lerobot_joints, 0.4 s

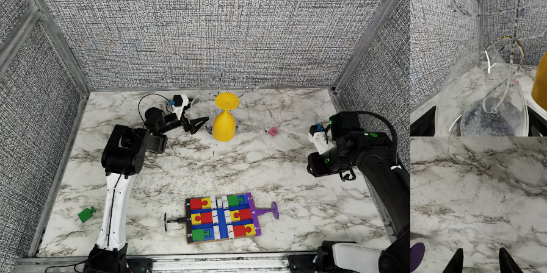R joints -2 74 61 -62 -3 -11, 260 -304 142, 25 5 -97, 17 -99 0, 40. L joints -11 147 85 75 56 -10, 534 53 111, 37 -92 11, -93 -37 -1, 93. Camera -92 49 844, 57 -1 -82, -2 -100 0
{"right_j1.pos": -2.0, "right_j2.pos": 74.0, "right_j3.pos": 60.6, "right_j4.pos": -62.0, "right_j5.pos": -3.5, "right_j6.pos": -11.4, "right_grip.pos": 42, "left_j1.pos": -11.1, "left_j2.pos": 147.2, "left_j3.pos": 85.2, "left_j4.pos": 74.9, "left_j5.pos": 56.1, "left_j6.pos": -9.7, "left_grip.pos": 99}

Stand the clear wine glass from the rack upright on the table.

{"right_j1.pos": -2.0, "right_j2.pos": 74.0, "right_j3.pos": 60.6, "right_j4.pos": -62.0, "right_j5.pos": -3.5, "right_j6.pos": -11.4, "right_grip.pos": 43, "left_j1.pos": -11.4, "left_j2.pos": 147.7, "left_j3.pos": 85.9, "left_j4.pos": 74.5, "left_j5.pos": 55.8, "left_j6.pos": -9.3, "left_grip.pos": 100}
